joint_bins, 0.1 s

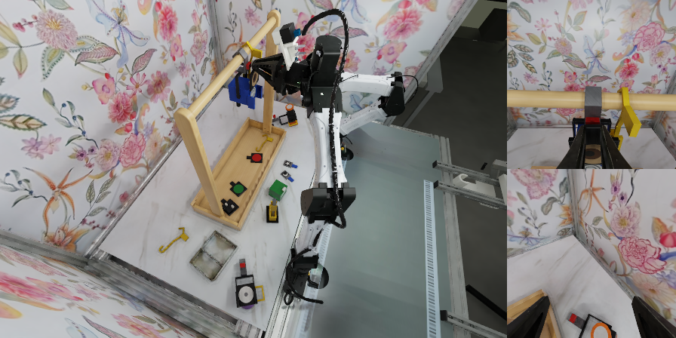R joints 3 53 47 -23 35 16, 302 -386 271, 74 -54 -40, -57 -82 4, 93. L joints -67 104 128 -23 -65 -2, 302 -26 547, 100 -3 2, -3 -100 4, 17. Camera 92 508 883, 22 -52 -83, -92 -38 -1

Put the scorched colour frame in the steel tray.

128 128 128 128 128 128 255 128 130 133 123 128 127 31
